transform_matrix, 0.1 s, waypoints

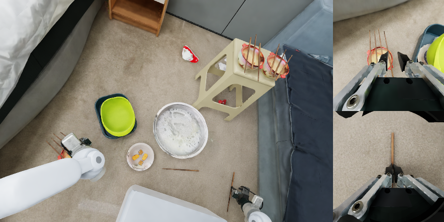R 349 -390 11, 50 -3 -87, -5 -100 1, 6. L 277 549 177, 27 46 -85, 89 -46 3, 27. Camera 194 302 1025, 43 -11 -90, 29 -92 26
right matrix: 0.865 -0.051 0.500 0.349 -0.040 -0.999 -0.033 -0.390 0.501 0.008 -0.866 0.011; gripper: 0.006
left matrix: 0.374 0.888 0.266 0.277 0.760 -0.458 0.461 0.549 0.532 0.030 -0.846 0.177; gripper: 0.027

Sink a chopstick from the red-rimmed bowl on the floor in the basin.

right matrix: 0.864 -0.057 0.500 0.349 -0.046 -0.998 -0.033 -0.390 0.501 0.006 -0.865 0.011; gripper: 0.002
left matrix: 0.234 0.962 0.138 0.266 0.835 -0.271 0.479 0.556 0.498 0.003 -0.867 0.171; gripper: 0.026
